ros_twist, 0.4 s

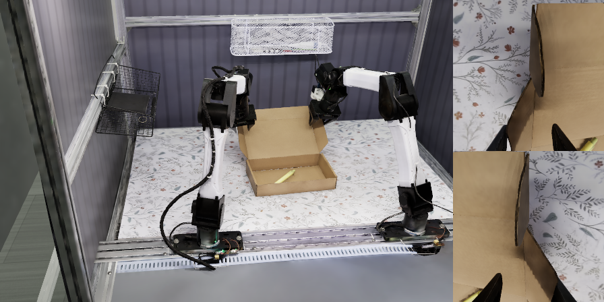R 471 -125 140, 39 19 -90, 14 -98 -14, 48. L 448 157 139, 42 -12 -90, 2 -99 14, 42. Camera -997 331 889, 86 -7 -50, -8 -100 0

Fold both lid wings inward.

right_twist: {linear: {x: 0.004, y: 0.023, z: 0.008}, angular: {x: -0.27, y: 0.08, z: -0.08}}
right_gripper: {position: 0.036}
left_twist: {linear: {x: 0.008, y: -0.023, z: 0.007}, angular: {x: 0.22, y: 0.11, z: 0.07}}
left_gripper: {position: 0.032}
